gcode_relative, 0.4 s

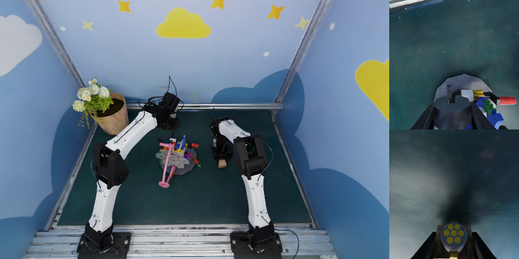R 362 -200 30, -27 -7 -96, 19 -98 2, 38. L 477 51 185, 47 -12 -87, -23 -97 1, 42. Camera -122 -54 889, 63 0 -77, 0 -100 0

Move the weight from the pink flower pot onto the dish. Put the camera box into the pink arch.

T1 G91 G1 X-0.8 Y-0.3 Z-1.9 A-0.1 B0.1 C0.0 S0.0
T2 G91 G1 X-2.0 Y-1.9 Z-0.5 A0.1 B0.2 C-0.1 S0.0
